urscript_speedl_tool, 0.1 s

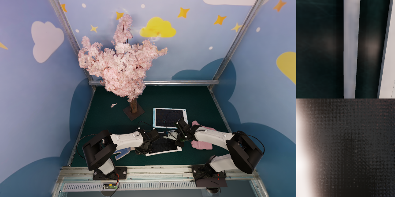R 188 872 316, -37 93 7, 21 1 98, 0. L -20 877 249, 0 100 -1, 99 0 14, 5. Camera 892, 1 78 63, 100 -1 0

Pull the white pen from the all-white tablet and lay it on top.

speedl(in_tool([0.000, 0.000, 0.000, 0.00, 0.00, 0.00]), a=5) # right
rq_move(255) # right
speedl(in_tool([-0.005, 0.018, -0.047, 0.03, -0.02, 0.14]), a=5) # left
rq_move(255) # left
